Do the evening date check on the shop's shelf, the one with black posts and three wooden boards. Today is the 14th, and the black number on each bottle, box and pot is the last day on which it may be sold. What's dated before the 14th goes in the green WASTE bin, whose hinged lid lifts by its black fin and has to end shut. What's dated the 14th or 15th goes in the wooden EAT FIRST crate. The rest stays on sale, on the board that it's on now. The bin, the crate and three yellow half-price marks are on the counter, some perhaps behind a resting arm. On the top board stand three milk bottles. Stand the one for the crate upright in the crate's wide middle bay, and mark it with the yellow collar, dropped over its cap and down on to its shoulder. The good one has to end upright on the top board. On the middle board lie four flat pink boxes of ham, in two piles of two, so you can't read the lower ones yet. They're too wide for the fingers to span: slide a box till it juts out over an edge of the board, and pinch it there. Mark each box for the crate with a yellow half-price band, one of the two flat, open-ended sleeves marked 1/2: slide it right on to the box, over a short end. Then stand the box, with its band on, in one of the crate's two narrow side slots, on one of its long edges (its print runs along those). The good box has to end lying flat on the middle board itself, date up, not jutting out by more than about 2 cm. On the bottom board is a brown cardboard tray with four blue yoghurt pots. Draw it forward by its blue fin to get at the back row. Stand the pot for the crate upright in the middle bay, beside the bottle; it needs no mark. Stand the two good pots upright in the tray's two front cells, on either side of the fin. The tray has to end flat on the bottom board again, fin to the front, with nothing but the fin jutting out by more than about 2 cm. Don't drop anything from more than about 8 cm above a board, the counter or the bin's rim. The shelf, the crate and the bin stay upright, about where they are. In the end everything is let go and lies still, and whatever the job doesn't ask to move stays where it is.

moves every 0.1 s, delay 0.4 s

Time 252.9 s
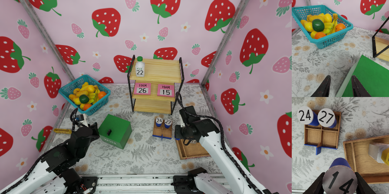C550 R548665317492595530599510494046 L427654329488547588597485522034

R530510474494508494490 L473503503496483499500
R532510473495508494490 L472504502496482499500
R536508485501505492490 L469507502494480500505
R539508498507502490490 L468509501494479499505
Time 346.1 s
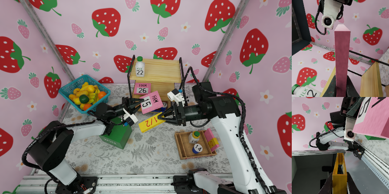C550 R513606310404529499529595515017 L497619343593469521534593487012

L493490482
L493491483501500498490
L493492484
L495493484501500498490
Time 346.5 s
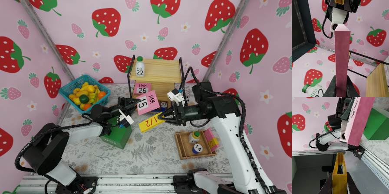C550 R513606310404529499529595515017 L495617340592466519536593490012

L496494486
L497495488
L497495491
L497495491
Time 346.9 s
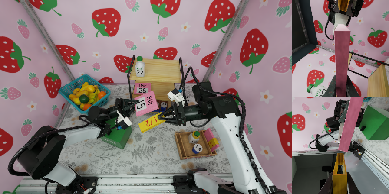C550 R513606310404529499529595515017 L493615337592465519537593492012

L497495492
L497495492
L498496494
L499498498
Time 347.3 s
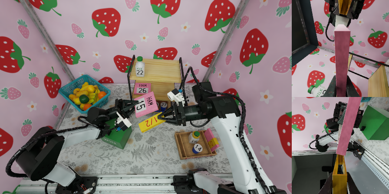C550 R513606310404529499529595515017 L493615336592465518537592492012

hold
L499501503
L499501502
hold
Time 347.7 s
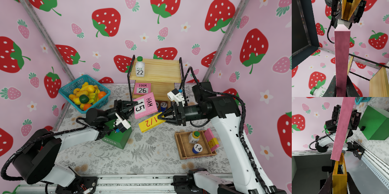C550 R513606310404530499529595515017 L493614333592464517538592493012

hold
hold
hold
L502501498
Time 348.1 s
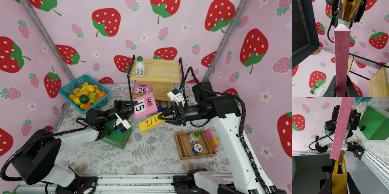C550 R513606310404530499529594515017 L492614334591463518538592492012

L504502496500500502490
L506502494
L507501493500501502490
L505502495
L503503499
L502503500
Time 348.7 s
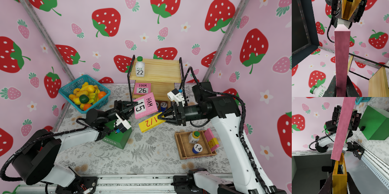C550 R513606310404530499529594515017 L493614333591464518538592492012

L501502500
L501502500
L501502500
hold
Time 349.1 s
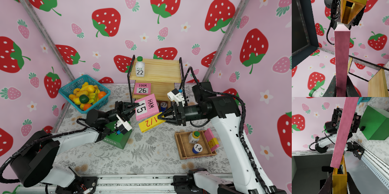C550 R513606310404530499529594515017 L494614332592464518538592491012

hold
hold
hold
hold
